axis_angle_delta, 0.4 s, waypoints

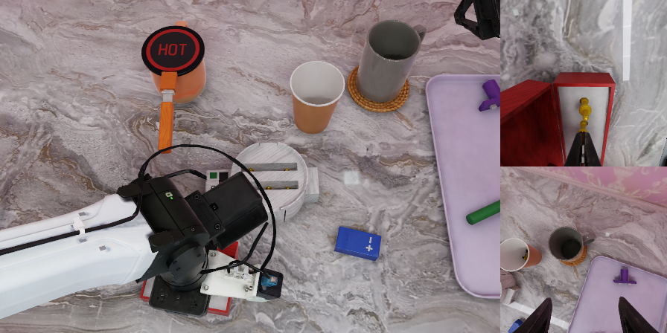R 438 -270 260, 52 18 -84, 33 -94 1, 64. L 154 94 52, 2 1 -100, -99 17 -1, 3. Camera -5 1 723, 45 2 -89, 1 -100 -2

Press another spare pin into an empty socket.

right position: 0.0 0.0 0.0; rotation: 0.29 -0.93 0.23 0.1; gripper: 6.4
left position: 0.0 0.0 5.0; rotation: 0.81 0.59 0.01 0.1; gripper: 0.0
